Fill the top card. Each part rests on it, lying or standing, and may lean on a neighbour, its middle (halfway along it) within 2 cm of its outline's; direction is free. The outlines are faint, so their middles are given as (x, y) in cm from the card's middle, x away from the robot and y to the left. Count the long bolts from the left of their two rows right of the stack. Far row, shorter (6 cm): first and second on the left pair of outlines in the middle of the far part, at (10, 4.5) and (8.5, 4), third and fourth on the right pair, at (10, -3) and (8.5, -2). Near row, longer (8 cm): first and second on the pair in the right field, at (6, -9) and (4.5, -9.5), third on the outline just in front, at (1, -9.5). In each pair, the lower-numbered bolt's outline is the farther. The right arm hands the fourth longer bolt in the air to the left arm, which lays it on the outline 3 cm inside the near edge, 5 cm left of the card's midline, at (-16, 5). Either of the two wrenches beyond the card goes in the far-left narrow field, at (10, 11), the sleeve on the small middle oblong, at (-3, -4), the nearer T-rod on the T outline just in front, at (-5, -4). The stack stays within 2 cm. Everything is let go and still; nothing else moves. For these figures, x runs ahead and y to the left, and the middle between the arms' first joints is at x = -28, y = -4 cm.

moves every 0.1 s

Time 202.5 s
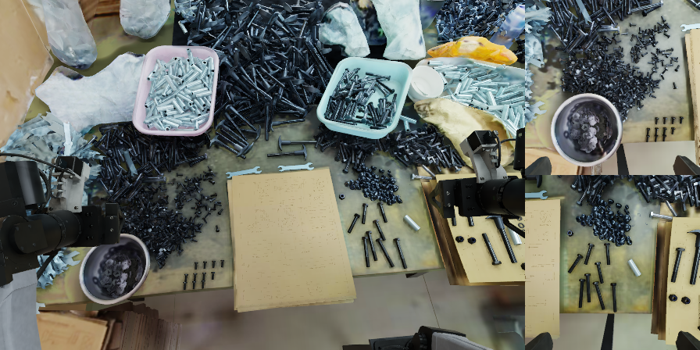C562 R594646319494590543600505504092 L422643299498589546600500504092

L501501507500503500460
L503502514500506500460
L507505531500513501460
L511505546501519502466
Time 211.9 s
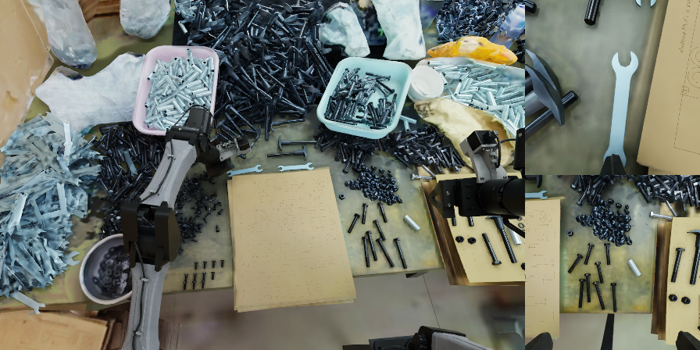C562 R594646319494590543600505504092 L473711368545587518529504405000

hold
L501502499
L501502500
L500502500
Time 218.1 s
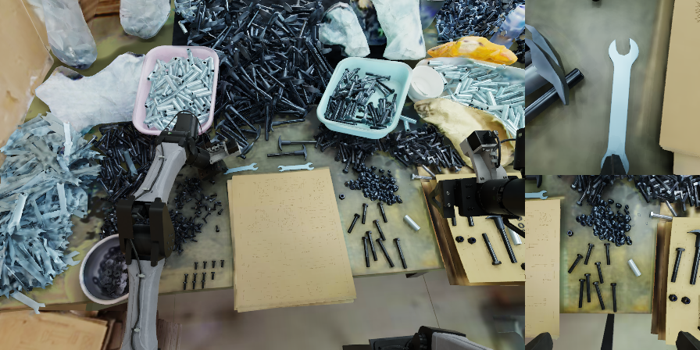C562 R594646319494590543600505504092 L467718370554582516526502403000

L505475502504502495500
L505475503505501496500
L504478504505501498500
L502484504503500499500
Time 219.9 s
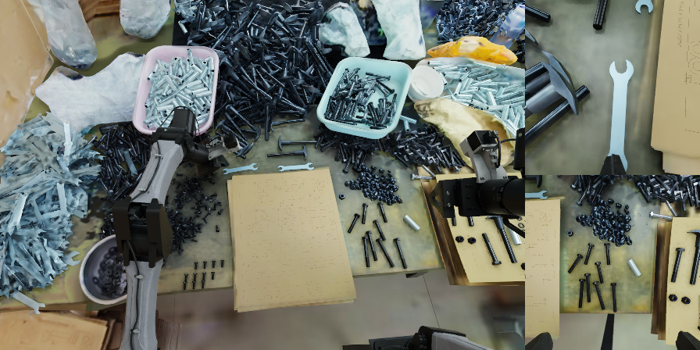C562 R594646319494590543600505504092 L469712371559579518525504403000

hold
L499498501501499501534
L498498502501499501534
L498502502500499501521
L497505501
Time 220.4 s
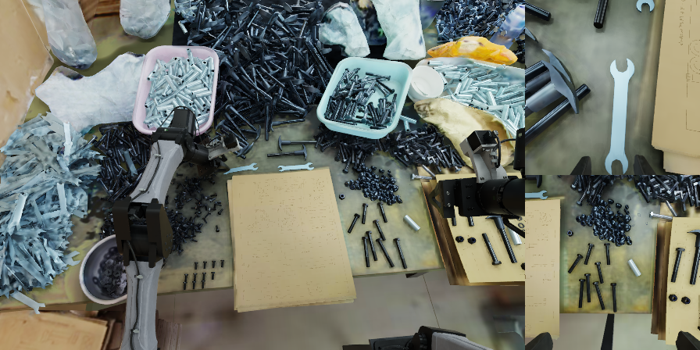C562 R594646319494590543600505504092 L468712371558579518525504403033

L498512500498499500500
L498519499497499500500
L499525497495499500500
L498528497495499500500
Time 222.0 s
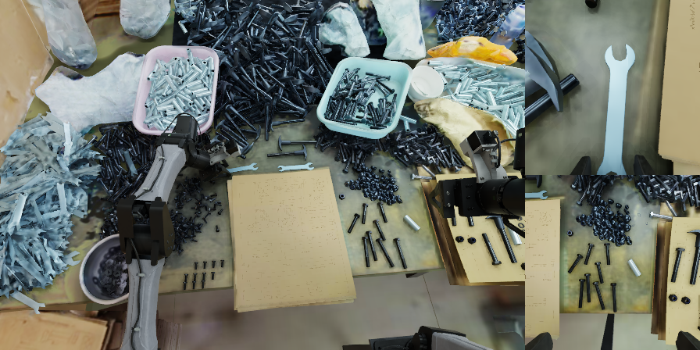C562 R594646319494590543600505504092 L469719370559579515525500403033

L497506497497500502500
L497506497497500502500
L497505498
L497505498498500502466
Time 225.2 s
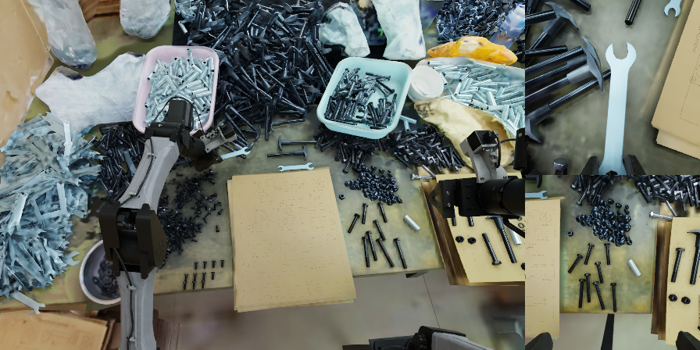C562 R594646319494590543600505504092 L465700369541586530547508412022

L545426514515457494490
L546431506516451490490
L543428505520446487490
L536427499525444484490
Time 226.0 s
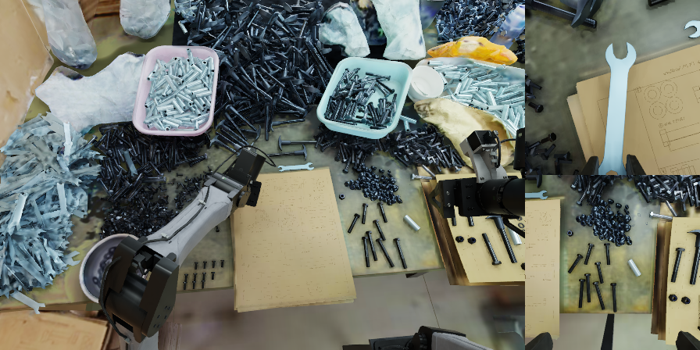C562 R594646319494590543600505504092 L485702343498587549598512483022

L520442491534462476490
L518454495530470479490
L518464497526477481490
L518475504521485485490
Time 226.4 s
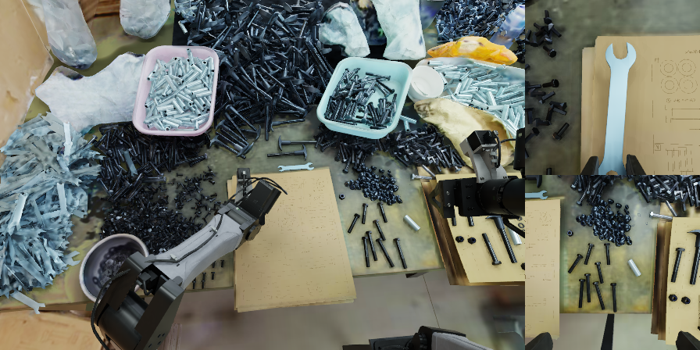C562 R594646319494590543600505504092 L485707332484582554599512511022

L518483508517491488490
L520483516515495489490
L522487520513497490490
L523487521512499490490
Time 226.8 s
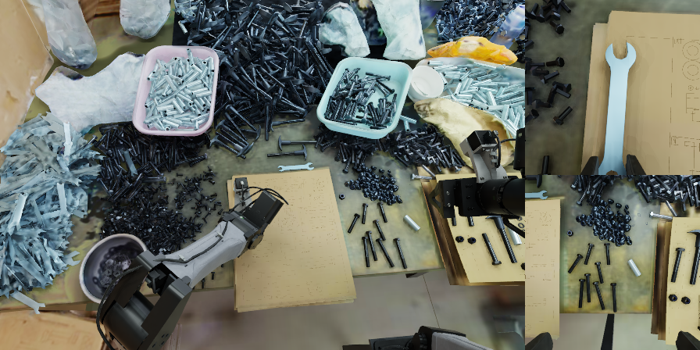C562 R594646319494590543600505504092 L484712329480582553598514517022

L523485520511500490490
L524477522513500489490
L524474521513500489490
L524474521513501489490
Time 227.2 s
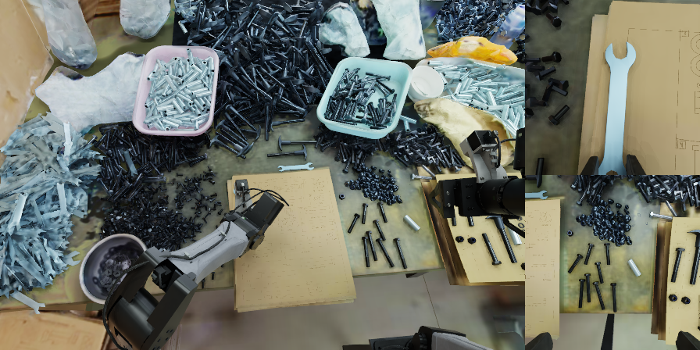C562 R594646319494590543600505504092 L484714329479582553597514518022

L524474521513501489490
L524474521513501489490
L524474521513501489490
L522475520512501490490
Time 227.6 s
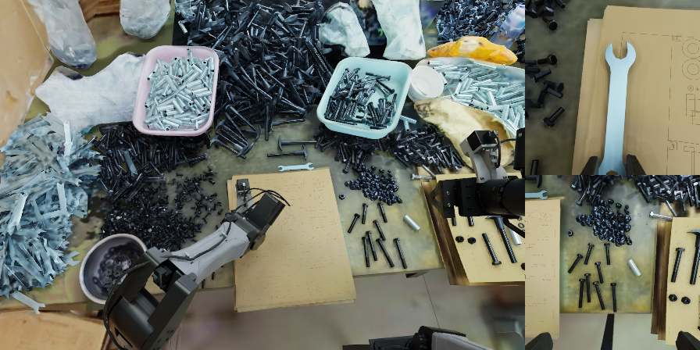C562 R594646319494590543600505504092 L485713330480581555598512517022

L519476518510500491490
L515478516509500492490
L512480513507500494490
L508485508505501496490
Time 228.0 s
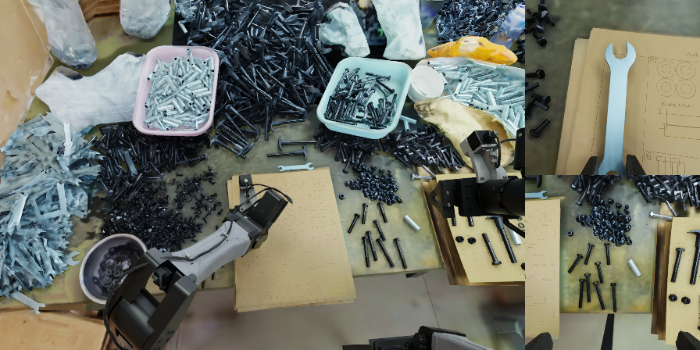C562 R594646319494590543600505504092 L489710334484579560598506518022

L504489504503501497490
L502491502
L501494501
hold
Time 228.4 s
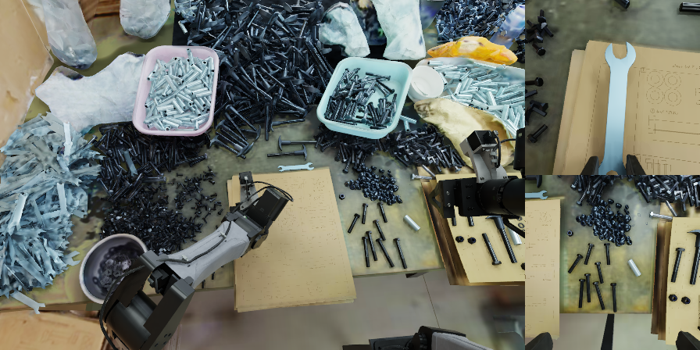C562 R594646319494590543600505504092 L490707335486577562598503518022

L499502499
L499502499
L499502499
L499502499
L499502499
L499502499
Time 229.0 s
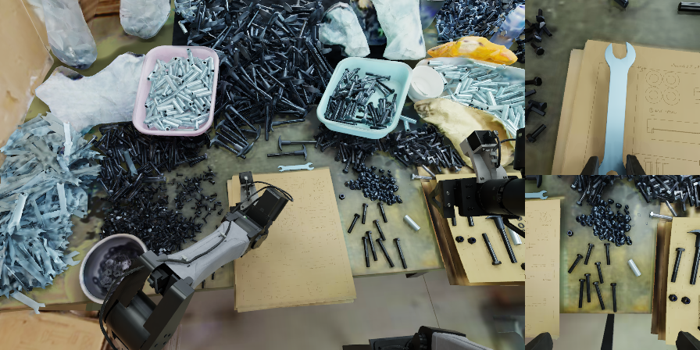C562 R594646319494590543600505504092 L490707335487577562598502518022

L499502499
L499502499
L499501499
L498507498498500502490
L498513497497500503490
L497519496496500504490
L496525495495500504490
L495526495494500505490
L495528495494499505490
L496526495494500505490
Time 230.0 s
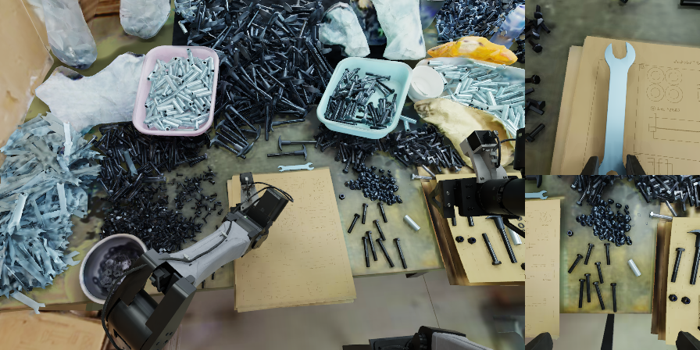C562 R594646319494590543600505504092 L490709334486578561598504517022

L496523495495500504490
L496520496496499504490
L496520496496499504490
L496520496496499504490
L496519496496499504490
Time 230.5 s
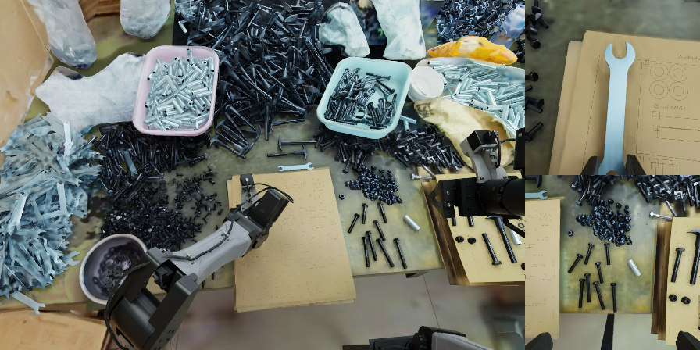C562 R594646319494590543600505504092 L490711334485579560598505517022

L496516497496499503490
L497509498
L498502499
hold
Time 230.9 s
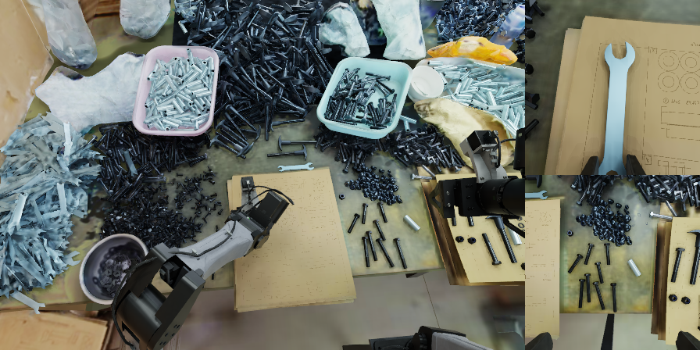C562 R594646319494590543600505504092 L489714333484580558598507517022

hold
R497507506499502501460 L499500499500500501514
R494514512498505502460 L499500499500500501513
R486531524497511504460 L500492501501500499511
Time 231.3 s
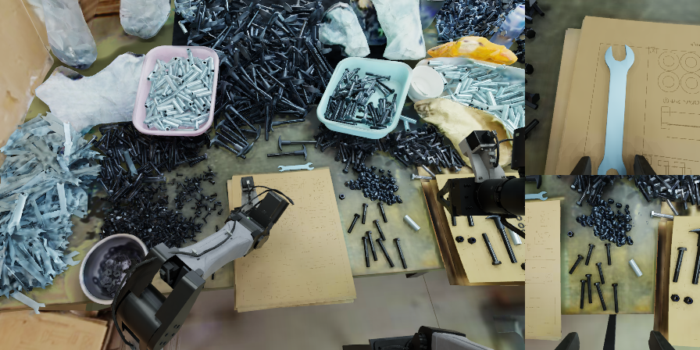C562 R593648320493591542600506502048 L489714333484580558598507517034

R477546534496515506475 L501484502503500498500
R469560540496521506485 L502473504505500496500
R464565543498526506500 L503462505508500494500
R460568538500529506500 L498446504508503493500
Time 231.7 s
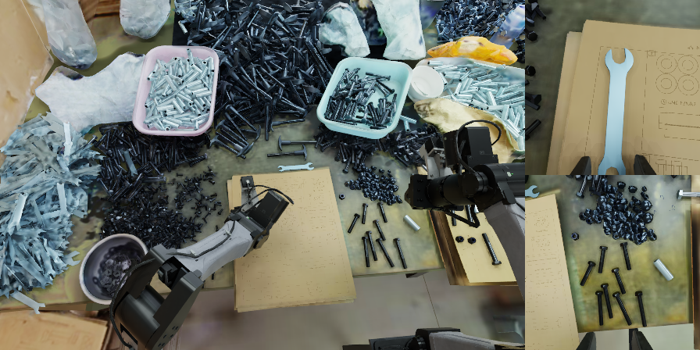C562 R582668328494594533598511487028 L490712334485579559598506517034

R459569534503532506500 L494435502507507492500
R461564525505532506500 L481426490501517493500
R463560519506531505500 L469425480496526495500
R470552513506527504500 L460425461495536498500
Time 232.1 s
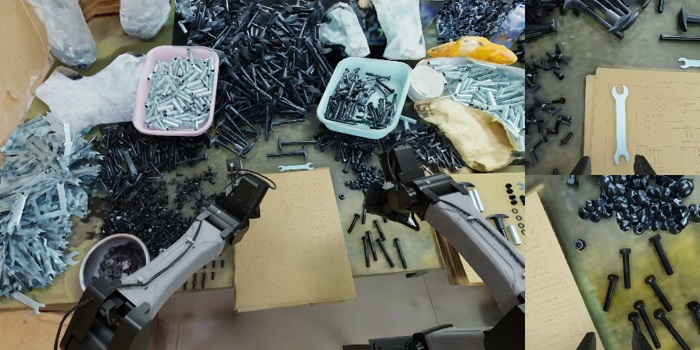C562 R568691332497595531592514464028 L483687334498576565600497506034

R476548509505524503500 L461428445496544499500
R486540507503519501500 L470438430499549500500
R492533505501515499500 L480445424502551501500
R498524504500510498500 L492461425505547501500
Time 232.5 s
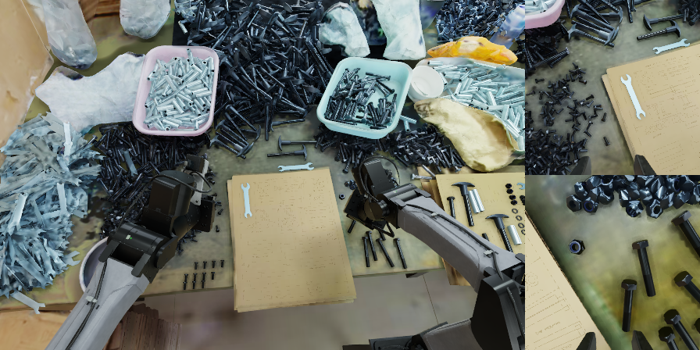C562 R563704332500595531585516450028 L467662318521573565596497471034

R502519501499507497500 L500471430507543501500
R504514499499505497500 L506486446505534500500
R504512498499503497500 L509493461504526500500
R504509497499502497500 L511499476502519499500
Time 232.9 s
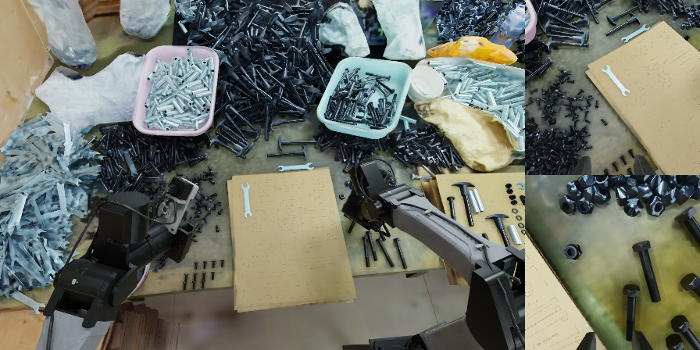C562 R563706333501595530583516447028 L464655304536570561585502447034

R504508497499502496500 L510502483501513498500
R504508497499502496500 L508501488501509497500
R504508497499502496500 L507500490501507497500
R503507497499501497500 L506498492502506497500
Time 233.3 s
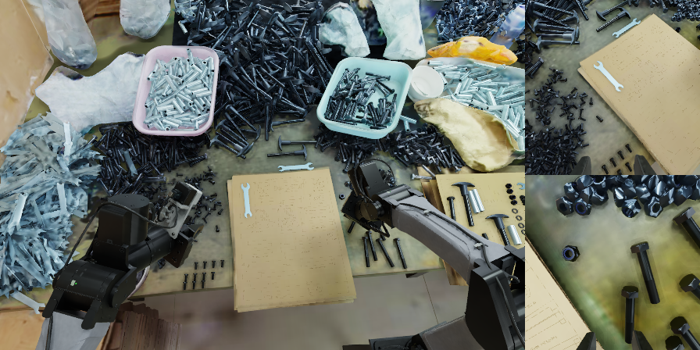C562 R563707333503595530583515446028 L465656302539571558582501443034

R503506497499501497500 L505498492502506497500
R502504498 L505497494502505497500
R501502499 L504497497502503498500
L503498499
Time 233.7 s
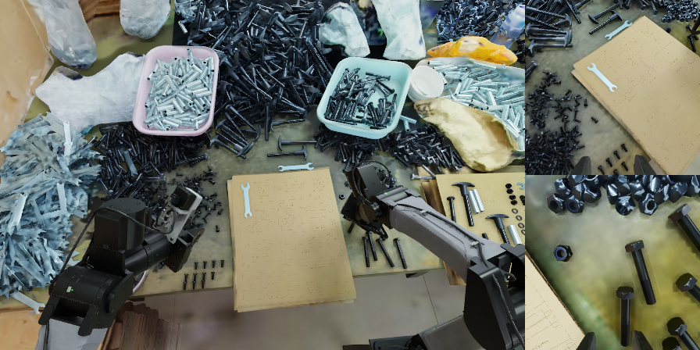C562 R564708332505595530583513445028 L465656300543570557580500440034

hold
L501499501
L501498502
L501498502
L501498502
L500498502
L499498502
L499498502
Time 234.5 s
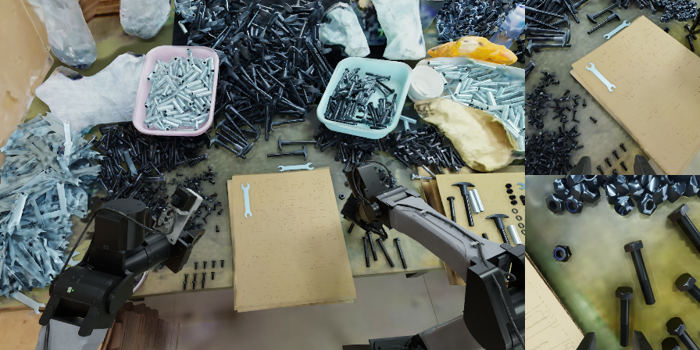C562 R564708332505595530583513445028 L466656300544570557579500439034

L500498502
hold
hold
hold
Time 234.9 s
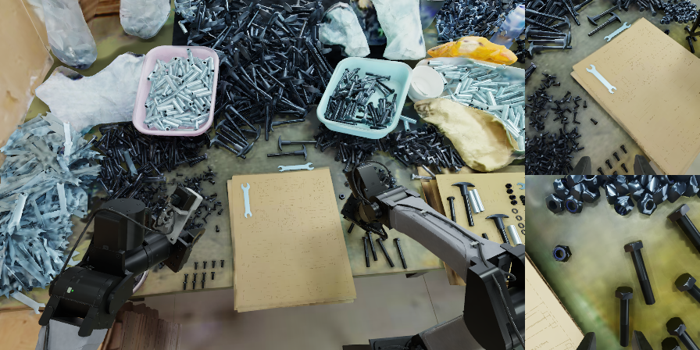C562 R564708332505595530583513445028 L466656301544569558579500439034

hold
R499500501
R498501501499499500500
R498509500497499499500
R498516499494499498500
R498521498493499497500
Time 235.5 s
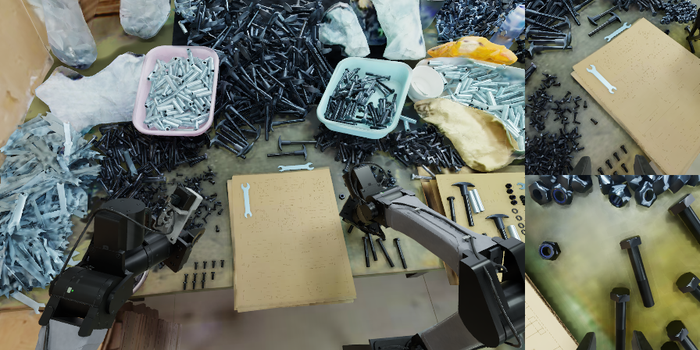C562 R564713331507597525583508445028 L466656301544569558579501439034

R499522498493499497500
R499516499494499498500
R499512500495499499500
R499506502
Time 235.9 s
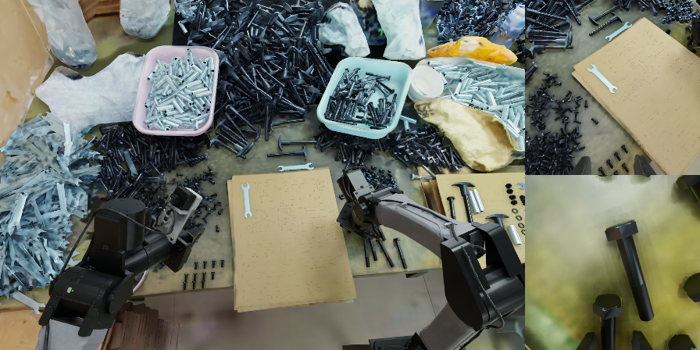C562 R564720329510598517583501445028 L466656301543569558580501440034

R498503503498500500500
R498503503
R498503503
R499503501
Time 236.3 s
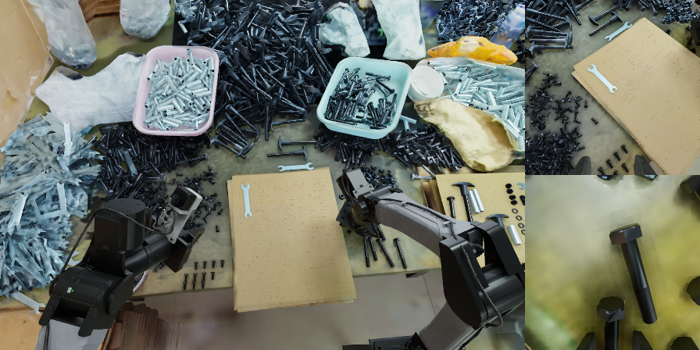C562 R564720329510598517583501445028 L466656301543569558580501440034

R499503501
R499503501
R500503500
R500503498
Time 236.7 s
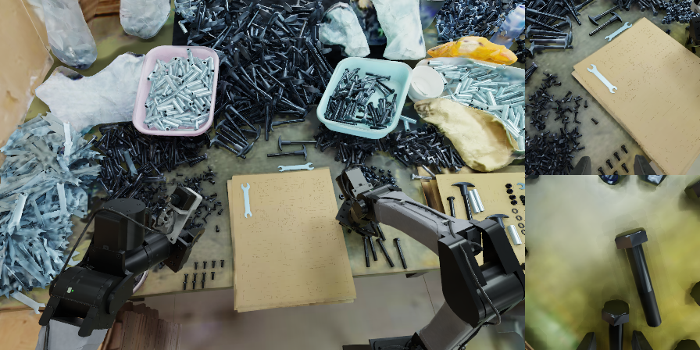C562 R564720330510598517583501445028 L466656301543569558580501440034

R500503498
R500503498
R500503499
R500503498
R500503498
R500503498
R500503498499499500472
R500503498499499500472
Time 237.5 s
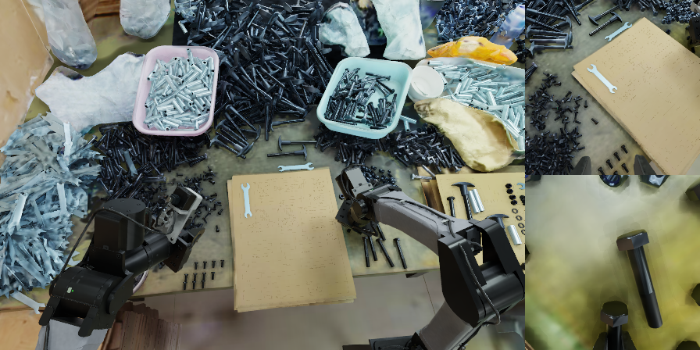C562 R564720331510598518583501445009 L466656301543569558580501440034

R500503497499499500490
R501503497499500500492
R501503497498500500492
R501503497498500500492
R501503497
R500503497
R499493500502500502492
R498484503504500503492
R496469507509500505492
R494455511514500507492
R489441516517495508492
R484434520518490508492
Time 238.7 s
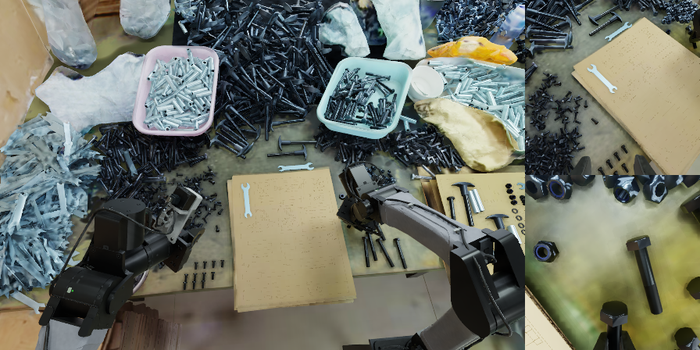C562 R562712333506597525584509446009 L466656301543569558580501440034

R471440525513475504492
R458444531509462500492
R443452534506446496492
R436467531502436491492
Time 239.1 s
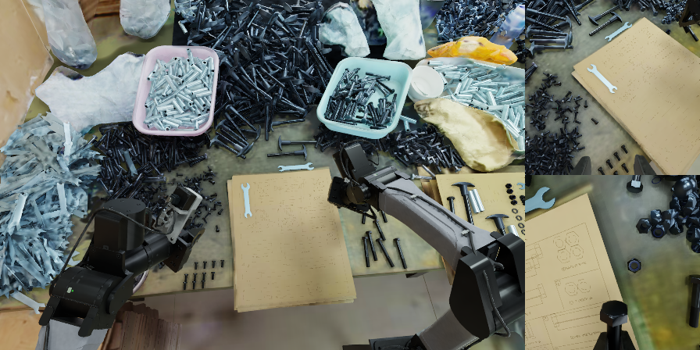C562 R549699344495594533597512480009 L466656301543569558580501440034

R432481522500427488492
R430484516501421487492
R430485509503419489492
R431484504505418491492
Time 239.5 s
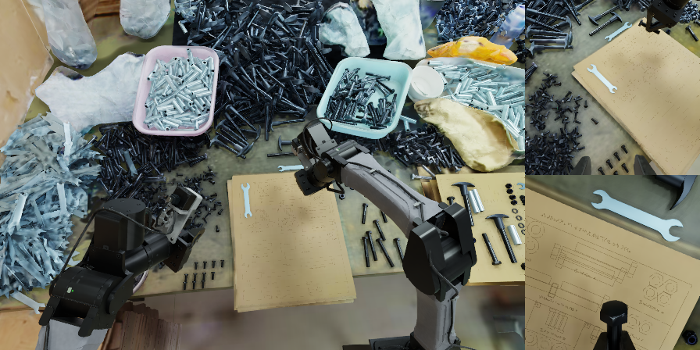C562 R525700352485596525586501551009 L466656301543569558580501440034

R437489496506422493492
R443493491506427495492
R454501486504436496492
R461506486503444497492
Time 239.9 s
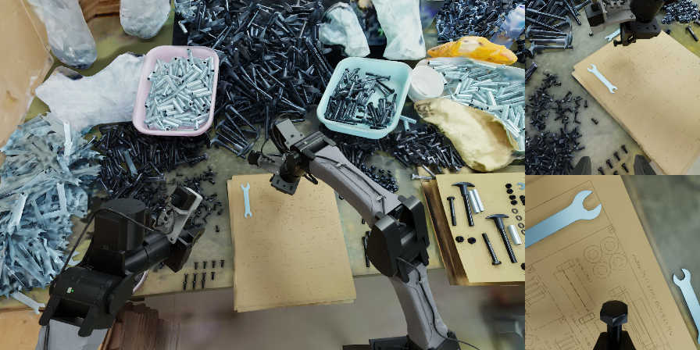C562 R507704352477596515535494593009 L466656301543569558580501440034

R472511485500456498492
R480513485499465498492
R489511487497477499492
R494508489497485500492
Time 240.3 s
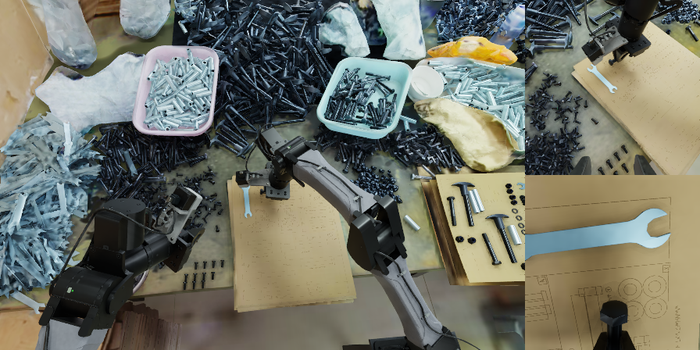C562 R502714349479598505504496600009 L466656301543569558580501440034

R496502493497491501492
R497498494498494501492
R496494496498496502492
R497494495498497502492
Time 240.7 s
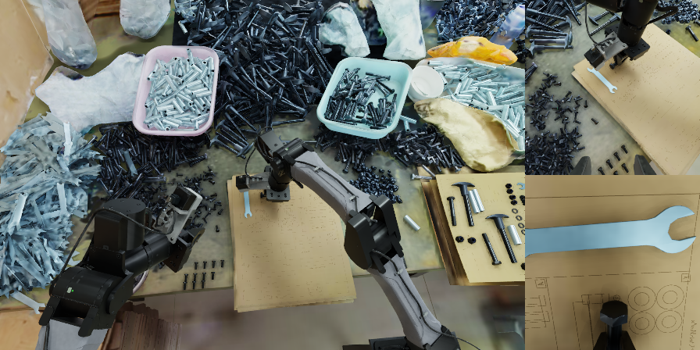C562 R502716348480598503500497600009 L466656301543569558580501440034

R497494495498497502492
R497494495498498502492
R497494495498498502492
R497494495498498502492
R497494495498498502492
R497494496498498502492
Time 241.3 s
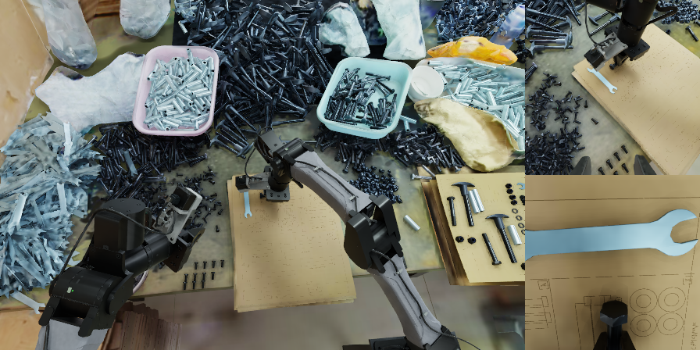C562 R501716347479598502499498600009 L466656301543569558580501440034

R498494496
R499494498
R499495499
R499495501
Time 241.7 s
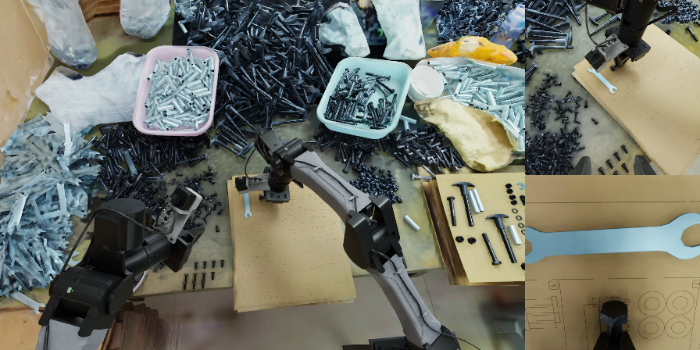C562 R501716346478598499498500600009 L466656301543569558580501440034

R499495502
R499495502
R499495502
R499496502
R499496502
R499496502
R499496502
R500497501
R500497501
R500498501
R500498501
R500498501
R500498501
R500498501
R500498501
R500498501
hold
R500498501
R500498500501500500514
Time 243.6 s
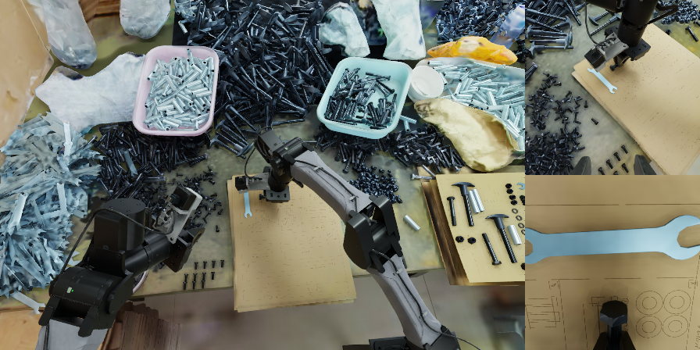C562 R501716346478598500498500600010 L466656301543569558580501440034

R500498500501500500512
R500498501501500500509
hold
hold
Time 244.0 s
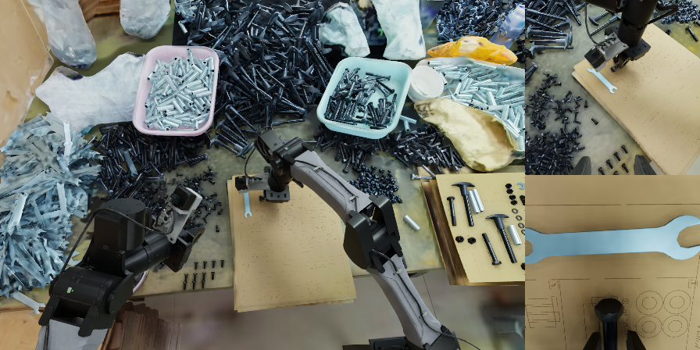C562 R501716346478598500498500600021 L466656301543569558580501440034

hold
R499490502502500501500
R498483503503500502500
R495471506506500505500
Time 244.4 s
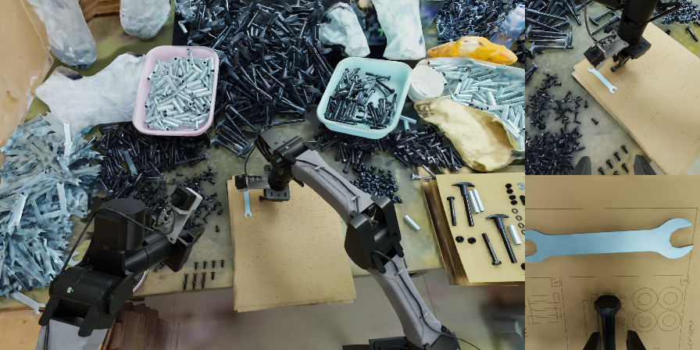C562 R501713347477597501498498600021 L466656301543569558580501440034

R492462510509500507500
R496449518512506510500
R501442526514513512500
R525450533511529513500
